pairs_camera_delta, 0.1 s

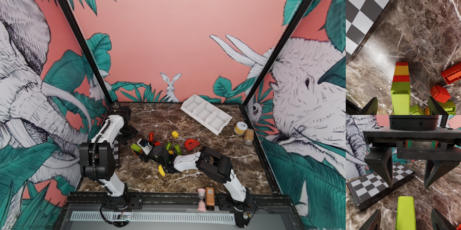R -201 189 822, -85 -28 44, 50 -67 55, 63. L -259 160 851, -1 64 77, 54 -64 54, 62. Camera 894, 1 -63 -77

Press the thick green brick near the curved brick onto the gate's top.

R: position x=+16 y=+1 z=-10 rotation rx=-1.5 ry=+1.5 rz=-0.6 grip=-1 | L: position x=+1 y=-4 z=-1 rotation rx=+0.0 ry=+0.5 rz=+0.5 grip=-1
